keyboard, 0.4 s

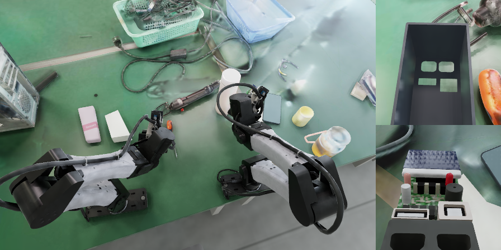R 237 759 509, 30 51 81, 84 26 -48, 34. L -100 797 409, -1 58 82, 99 9 -5, 41. Camera 865, 2 88 48, 100 -2 0

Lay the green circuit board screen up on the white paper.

R> a5 f55 w3 k2 e1 l10 x11 L> a8 f35 s17 k3 q7 j1 x13
